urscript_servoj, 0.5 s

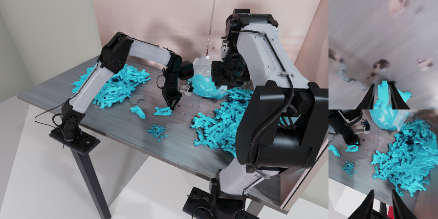R joints 25 71 82 -72 0 0, 257 -190 269, 44 21 -87, 42 -91 0, 34. L joints -33 136 111 -65 0 4, 383 63 13, -1 0 -100, -59 -80 1, 28. Camera -314 -297 602, 68 39 -62, 50 -87 0
servoj([0.4362, 1.2410, 1.4314, -1.2487, 0.0040, -0.0021]) # right
rq_move(164) # right
servoj([-0.5682, 2.3801, 1.9320, -1.1361, 0.0086, 0.0630]) # left
rq_move(179) # left

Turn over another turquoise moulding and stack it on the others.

rq_move(139) # right
servoj([-0.5682, 2.3801, 1.9314, -1.1338, 0.0040, 0.0636]) # left
rq_move(232) # left
